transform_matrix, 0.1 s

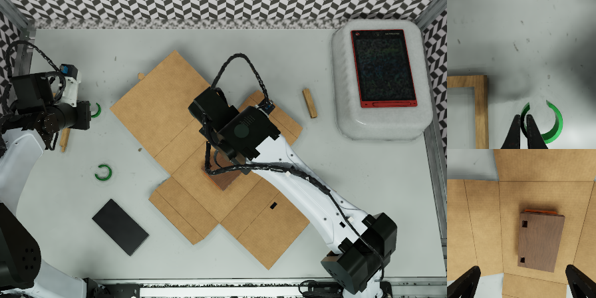R 351 -18 131, 22 2 -97, -66 -73 -17, 91. L 467 358 58, 49 -7 -87, -13 -99 1, 6. Camera 155 7 851, 25 -1 -97, -1 -100 1
right matrix: 0.716 -0.661 0.225 0.351 -0.681 -0.732 0.022 -0.018 0.150 -0.169 -0.974 0.131; gripper: 0.091
left matrix: 0.860 -0.132 0.493 0.467 -0.110 -0.991 -0.073 0.358 0.499 0.008 -0.867 0.058; gripper: 0.006

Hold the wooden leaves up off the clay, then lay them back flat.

right matrix: 0.698 -0.695 0.172 0.324 -0.684 -0.718 -0.129 -0.009 0.214 -0.028 -0.976 0.113; gripper: 0.092
left matrix: 0.845 -0.132 0.518 0.473 -0.110 -0.991 -0.074 0.359 0.523 0.005 -0.852 0.072; gripper: 0.000
